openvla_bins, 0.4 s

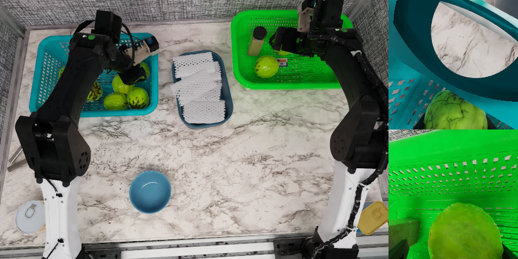R 291 -278 798, -21 -31 93, 96 10 25, 89. L -173 -186 794, 30 1 95, 53 83 -17, 50. Camera 750, 0 -28 -96

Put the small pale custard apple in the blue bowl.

137 153 90 122 133 143 220 128 131 91 165 136 123 116
